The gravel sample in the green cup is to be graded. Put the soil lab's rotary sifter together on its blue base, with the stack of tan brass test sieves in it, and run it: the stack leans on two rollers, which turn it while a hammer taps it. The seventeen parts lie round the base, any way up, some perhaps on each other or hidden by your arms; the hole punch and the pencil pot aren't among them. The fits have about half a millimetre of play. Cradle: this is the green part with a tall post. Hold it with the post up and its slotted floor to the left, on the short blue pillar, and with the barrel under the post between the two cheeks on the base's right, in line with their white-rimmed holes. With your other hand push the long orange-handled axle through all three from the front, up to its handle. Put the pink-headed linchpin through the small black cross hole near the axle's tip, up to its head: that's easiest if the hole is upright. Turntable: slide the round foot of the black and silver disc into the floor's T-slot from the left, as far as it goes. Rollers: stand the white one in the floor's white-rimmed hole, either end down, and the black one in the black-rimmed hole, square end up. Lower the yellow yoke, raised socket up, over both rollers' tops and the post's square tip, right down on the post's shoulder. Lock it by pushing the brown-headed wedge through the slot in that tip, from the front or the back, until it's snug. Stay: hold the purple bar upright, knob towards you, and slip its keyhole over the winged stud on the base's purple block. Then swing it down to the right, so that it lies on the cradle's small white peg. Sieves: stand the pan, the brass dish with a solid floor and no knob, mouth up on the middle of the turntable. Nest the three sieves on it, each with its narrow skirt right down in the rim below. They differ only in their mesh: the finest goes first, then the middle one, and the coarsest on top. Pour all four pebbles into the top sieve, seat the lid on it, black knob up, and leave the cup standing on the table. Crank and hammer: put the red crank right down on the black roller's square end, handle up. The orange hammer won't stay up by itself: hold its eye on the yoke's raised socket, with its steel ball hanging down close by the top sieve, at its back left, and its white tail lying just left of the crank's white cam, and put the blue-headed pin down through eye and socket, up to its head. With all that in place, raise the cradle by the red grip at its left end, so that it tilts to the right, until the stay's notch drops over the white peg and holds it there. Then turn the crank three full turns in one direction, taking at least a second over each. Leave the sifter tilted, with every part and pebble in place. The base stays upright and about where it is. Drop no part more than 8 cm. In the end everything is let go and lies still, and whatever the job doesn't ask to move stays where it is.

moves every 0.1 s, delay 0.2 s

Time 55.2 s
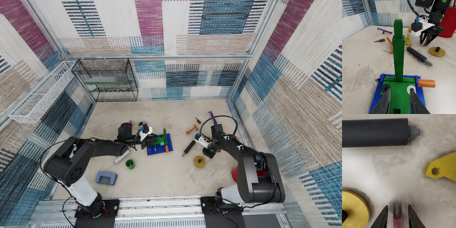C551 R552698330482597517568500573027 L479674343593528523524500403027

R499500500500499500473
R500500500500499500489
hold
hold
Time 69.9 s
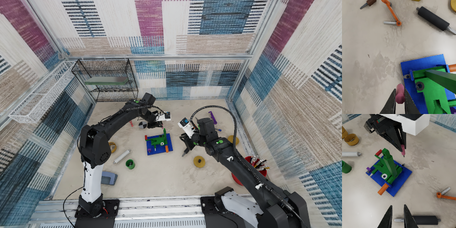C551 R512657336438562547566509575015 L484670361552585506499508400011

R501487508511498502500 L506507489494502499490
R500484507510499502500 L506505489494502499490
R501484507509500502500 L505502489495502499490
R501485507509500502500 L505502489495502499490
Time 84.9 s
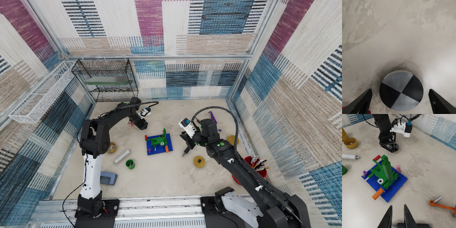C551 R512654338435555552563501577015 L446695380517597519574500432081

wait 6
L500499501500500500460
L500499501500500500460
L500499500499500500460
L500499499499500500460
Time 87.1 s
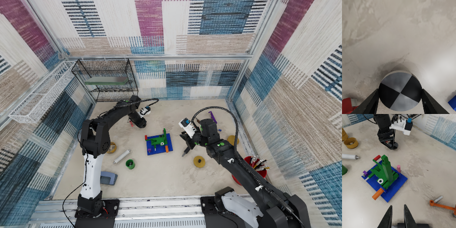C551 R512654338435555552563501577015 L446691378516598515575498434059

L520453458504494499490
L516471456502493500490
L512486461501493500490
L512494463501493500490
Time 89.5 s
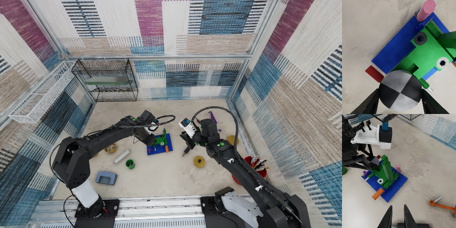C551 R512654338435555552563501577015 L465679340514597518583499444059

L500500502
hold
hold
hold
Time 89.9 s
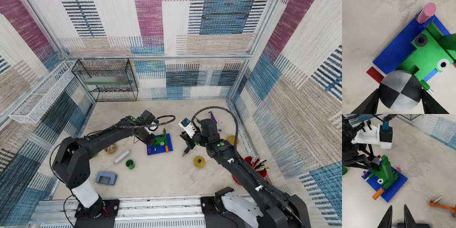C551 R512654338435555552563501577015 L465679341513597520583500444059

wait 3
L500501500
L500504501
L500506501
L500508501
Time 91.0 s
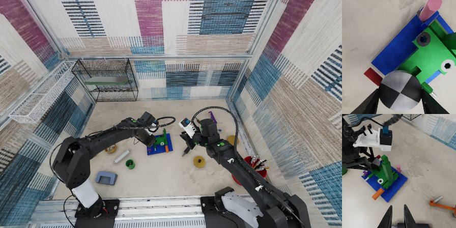C551 R512654338435555552563501577015 L465681341513597520583500444059

L501502502
L500502502
L500502501
L499502501
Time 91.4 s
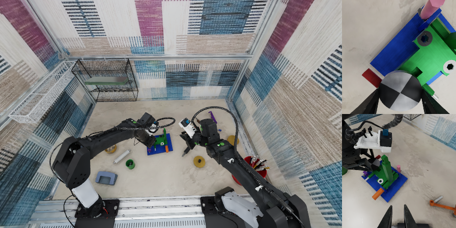C551 R512654338435555552563501577015 L465682341514597521583500444059

L499502501
L499502500
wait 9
L503500501
L506500502
L509500503
L511499504501500499490
L512499503
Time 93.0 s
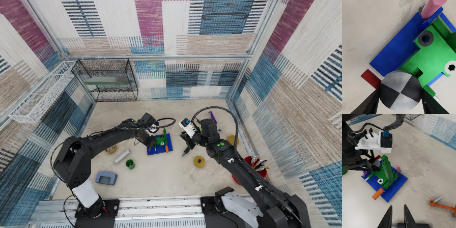C551 R512654338435555552563501577015 L466683341513597520583500444059

L511499503500499498490
L508499503
L505499502
L504499501
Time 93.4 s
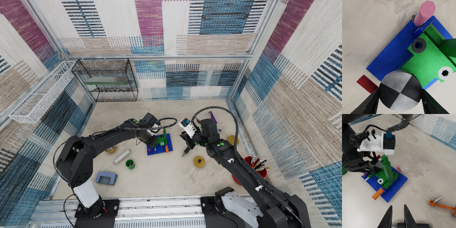C551 R512654338435555552563501577015 L468683342514597521582500443059

L504499501
L504499501
L504499501
L503499501
L502499501
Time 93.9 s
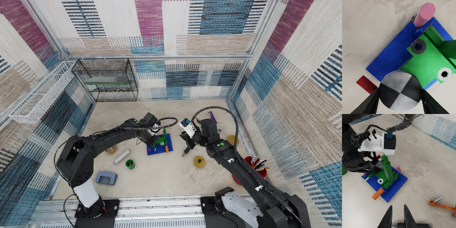C551 R512654338435555552563501577015 L469683342514597521583500443059

hold
hold
hold
hold
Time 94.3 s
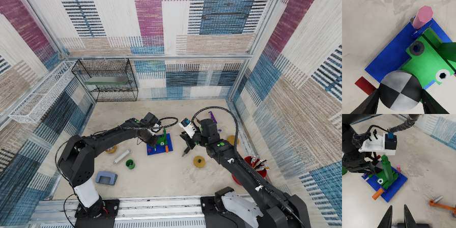C551 R512654338435555552563501577015 L469683342514597520583499444059

hold
L503499501
L506499502
L508500502
L509500502
L506500501
L506500501501501500490
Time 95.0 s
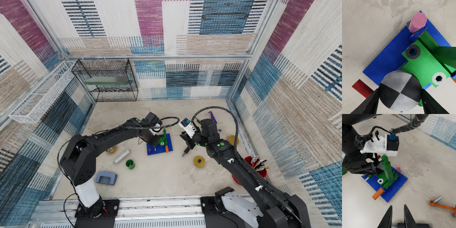C551 R512654338435555552563501577015 L471683342515597520583499444059

L507500501
L506499501
L505500501
hold
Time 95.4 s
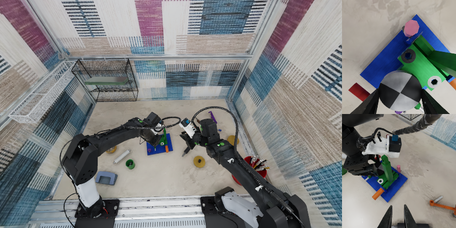C551 R512654338435555552563501577015 L473683343515597520582499443059

hold
hold
L501500500500500500514
L501500500500500500513
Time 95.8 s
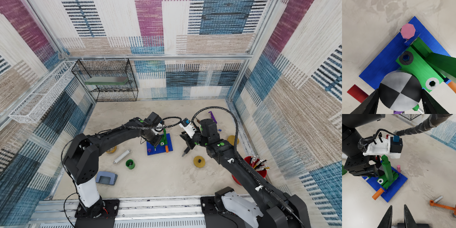C551 R512654338435555552563501577015 L474683343515597520582499443059

L501500500500500500512
hold
hold
hold
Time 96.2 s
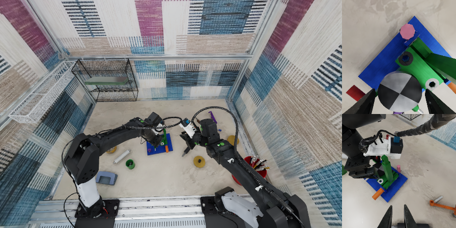C551 R512654338435555552563501577015 L474683343515597520582499443071

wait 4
L496484495500501501500
L492470490499501502500
L486465488499502503474
L479464487500502504474
L466476486498503508487
L455489485496504512500
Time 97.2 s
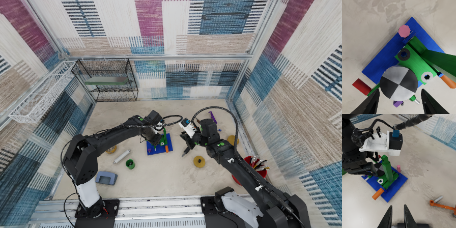C551 R512654338435555552563501577015 L473678341514597519582499443053

L459496488496504512500
L454501486495505513500
L451504481494506514500
L446505478492506515500
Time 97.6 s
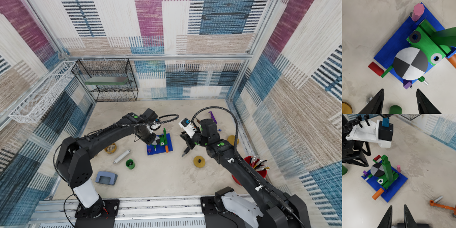C551 R512654338435555552563501577015 L464675339507598516580505441046

L455502482494505513500
L455501480493505512500
L453501477492505512500
L447501473490505513500
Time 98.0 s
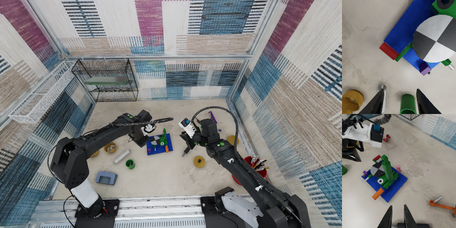C551 R512654338435555552563501577015 L454677336497599511578509438046

L457500477492505511500
L458499475491506511500
L458499473490506511500
L454499471489506511500
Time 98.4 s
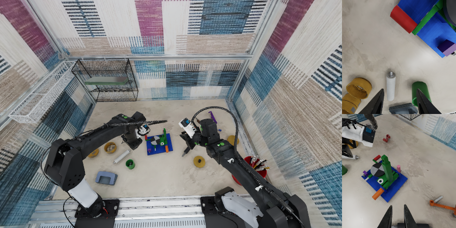C551 R512654338435555552563501577015 L442678332488599505575512435046

L460498473490505510500
L467502476491505508500
L473506478493504507500
L475508479493503506500
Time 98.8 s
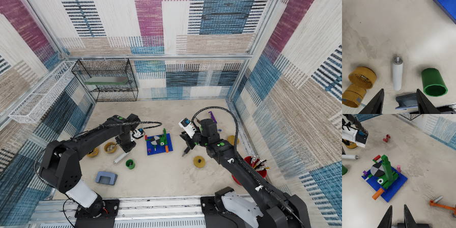C551 R512654338435555552563501577015 L432679327479598498571514431046

L478507482495503505500
L482504486496502503500
L484503488497502503500
L485502489497502503500
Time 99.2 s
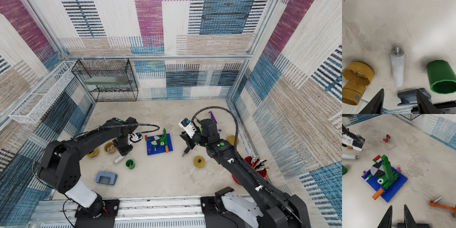C551 R512654338435555552563501577015 L427683323475597493570513429046

L485503488497502503500
L485503487497502503500
L486502488497502502500
L488499490498501502500
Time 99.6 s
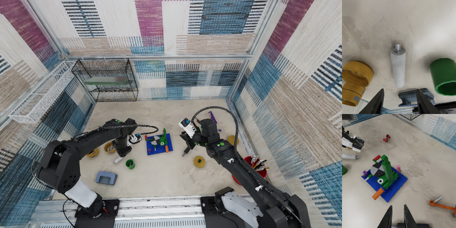C551 R512654338435555552563501577015 L426684322474596492569513429046

L490497491
L490497491
L491497490
L491498490498501502500
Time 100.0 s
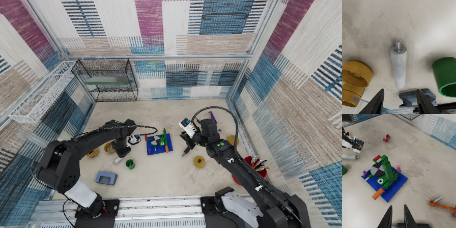C551 R512654338435555552563501577015 L425685322474596492569513428046

L492498492
L494498494
L496499495
L498499496
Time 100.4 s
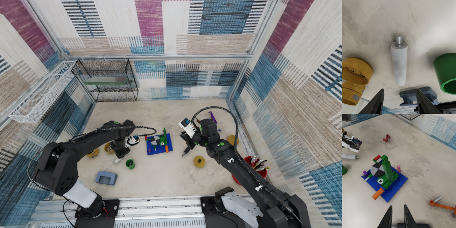C551 R512654338435555552563501577015 L423685321473596492568513428046

L499500497
hold
hold
hold
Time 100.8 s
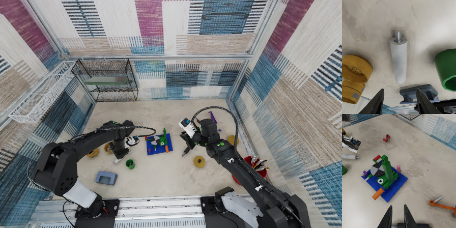C551 R512654338435555552563501577015 L422684320472596491568513428046

hold
L498507500501499499500
L496515501501498499500
L495520501502497499500
L497520505503498498500
L499518506503498498500
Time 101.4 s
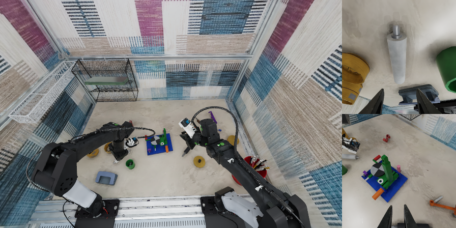C551 R512654338435555552563501577015 L420687318472595489569512428046

L500516507503499498500
L500514507
L501514506
L500513505
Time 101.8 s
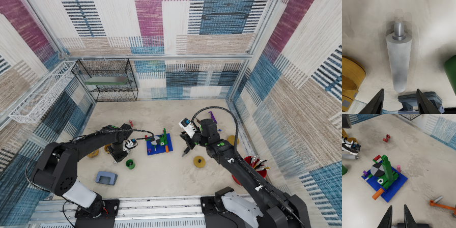C551 R512654338435555552563501577015 L419691318472596490570513430046

L500514503500500500500
L499515502
L500513502
L500510503
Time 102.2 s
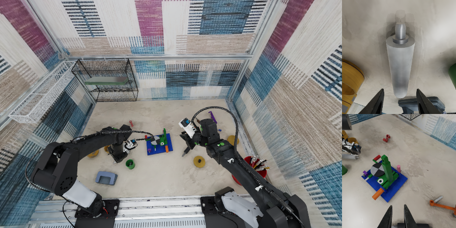C551 R512654338435555552563501577015 L418693318473596491570513430046

L501508504
L501507504
L501507503
L500507503
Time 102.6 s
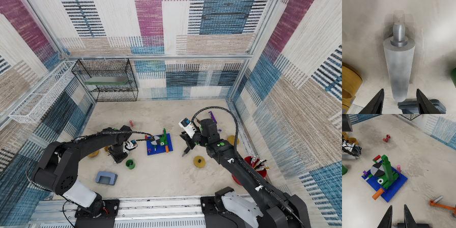C551 R512654338435555552563501577015 L418694318473596491570513430046

L500506502
L500503502
hold
hold
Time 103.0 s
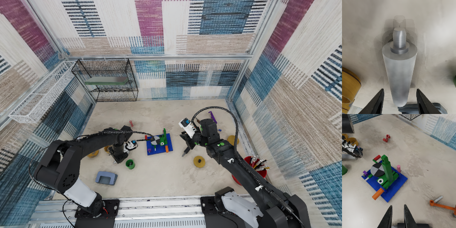C551 R512654338435555552563501577015 L418696318473596490570513430046

hold
L500500499499500500460
L500500499499500500460
L500500500499500500475
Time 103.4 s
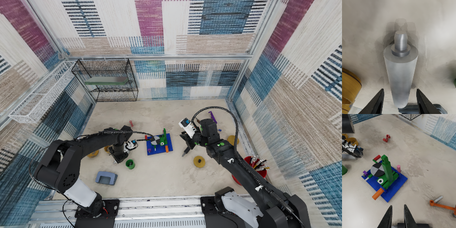C551 R512654338435555552563501577015 L418696318473596491570513430036

L500500500499500500477
L500500500499500500477
L500500500499500500477
hold
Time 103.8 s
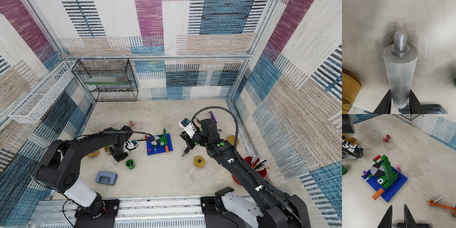C551 R512654338435555552563501577015 L418696318473596490570513430023

hold
hold
hold
hold
L502484499501498499490
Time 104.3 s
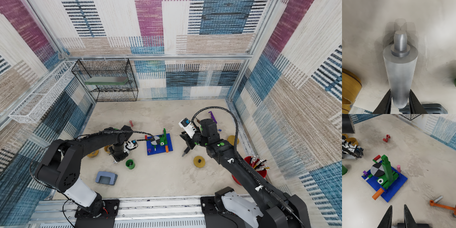C551 R512654338435555552563501577015 L418696318473596490570513429023

L504468499501497498490
L514456503508497494490
L524449509516496489490
L532451509521496486490
L538455511522496484490
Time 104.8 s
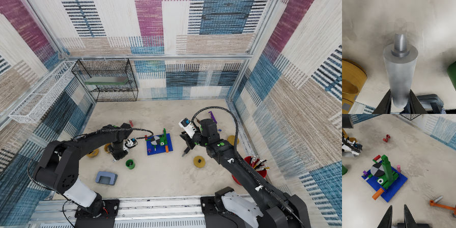C551 R512654338435555552563501577015 L420688320475597493571514431023

L540461512522495483490
L541464515523494483490
L542464519526494481490
L544464521527494480490
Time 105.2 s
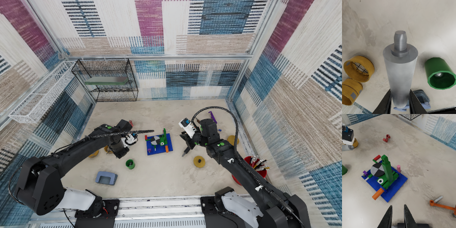C551 R512654338435555552563501577015 L429677321487599511575517436023

L543465522528494480490
L543468521527494480490
L542471520527494479490
L542470521528493479490
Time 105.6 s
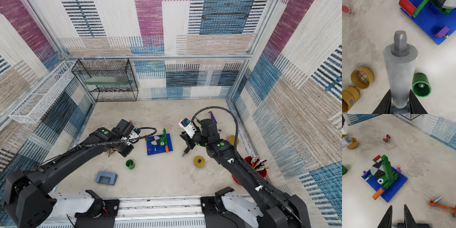C551 R512654338435555552563501577015 L441670325501595531579518442023

L541469523529493479490
L542467525531493478490
L542467526531493477490
L542465525532493476490
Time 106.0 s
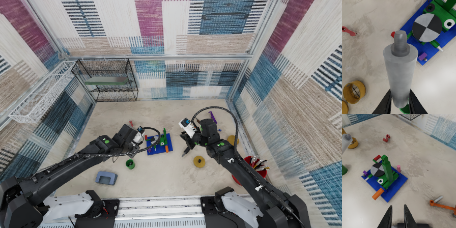C551 R512654338435555552563501577015 L452667327512587548583518447023

L543463526532493475490
L543461525533493473490
L542460525533493472490
L542462524533493472490
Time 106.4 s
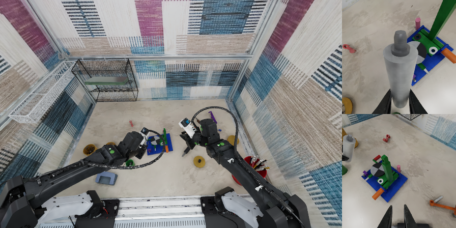C551 R512654338435555552563501577015 L461667330521574564586517452023

L542466523531493473490
L541469520530493473490
L537470517528494474490
L534471515527494475490
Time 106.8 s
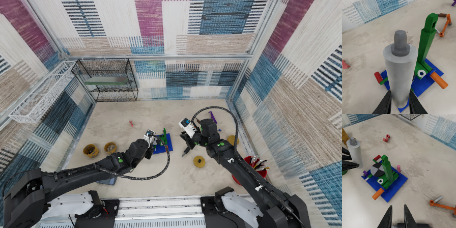C551 R512654338435555552563501577015 L472668334528555578589515457023

L529472513524495476490
L524473511521496478490
L517470508517496481490
L513471506514497483490
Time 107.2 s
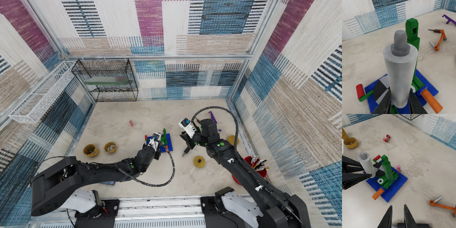C551 R512654338435555552563501577015 L480673337531540587592511462023

L510473503512498486490
L508479502510499488490
L506483500508499490490
L506484499507499491490
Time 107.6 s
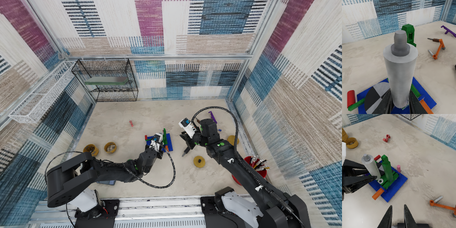C551 R512654338435555552563501577015 L483673339531531590593507465023

L506485499507499491490
L506486499507500491490
L506484499506500491490
L505482498506500492490
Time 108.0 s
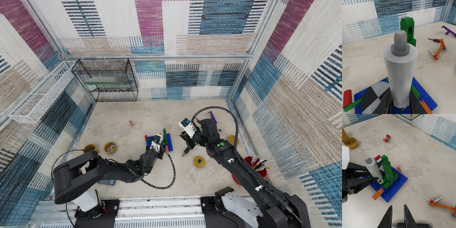C551 R512654338435555552563501577015 L484675339531529591594507466023

L505482498505500493490
L505482498505500493490
L505482498505500493490
L505482498505500493490
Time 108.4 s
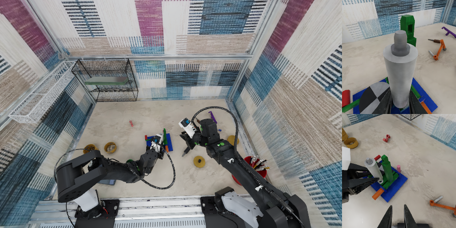C551 R512654338435555552563501577015 L484675339531529591594506466023

L504483499505500493490
L502485500504500494490
L501488500503500495490
L500492500502500497490
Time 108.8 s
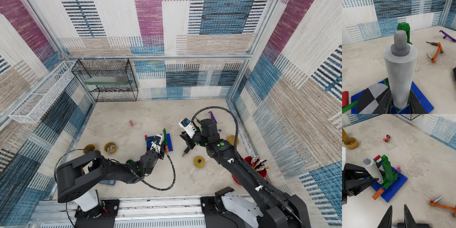C551 R512654338435555552563501577015 L485673339532526591594504466023

L500494500
L500495500
L500496500
L500497500
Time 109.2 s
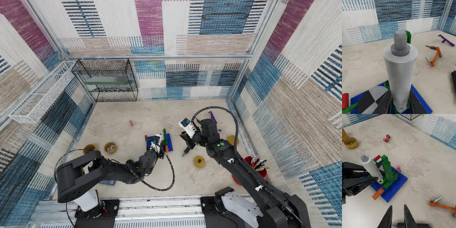C551 R512654338435555552563501577015 L485672339532523592594502467023

hold
hold
hold
hold
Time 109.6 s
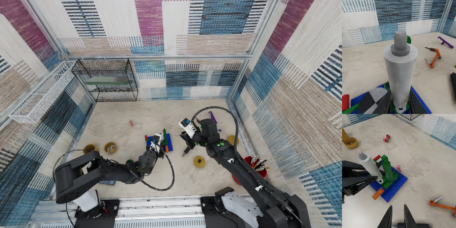C551 R512654338435555552563501577015 L485671339532522592594502467023

hold
hold
hold
hold
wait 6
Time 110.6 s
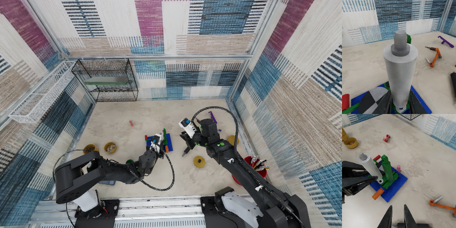C551 R512654338435555552563501577015 L485671339532522592594502467023

L501503500
L501506499499500500490
L501509499498500500490
L501511499
L501510499
L501510499
L501510499
L501510499
L501510499
L501509499
L501505499
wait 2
